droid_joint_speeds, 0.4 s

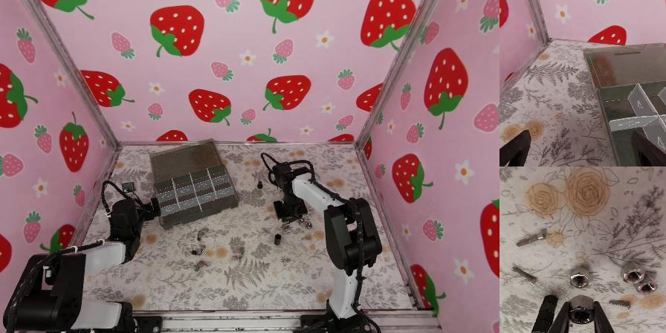R joints 20 109 80 -62 0 9, 324 -191 58, -2 -1 -100, 18 -98 0, 24. L joints -1 83 24 35 -13 -4, 383 332 105, 90 20 -39, 21 -98 -2, 95. Camera -106 -53 892, 63 -1 -78, -1 -100 0

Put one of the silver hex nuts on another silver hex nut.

[0.00, 0.01, -0.05, 0.04, 0.00, 0.01, 0.85, 0.00, 0.00, 0.00, 0.00, 0.00, 0.00, 0.00]
